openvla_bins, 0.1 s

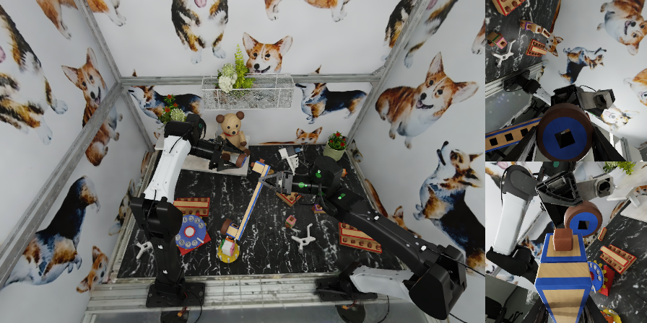R 66 57 655, -97 -10 21, 21 0 98, 31. L -14 -8 695, 95 27 18, 32 -86 -40, 51. Camera 884, 0 -65 -76

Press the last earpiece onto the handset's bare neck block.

128 128 128 128 128 128 0 130 129 127 128 128 128 25
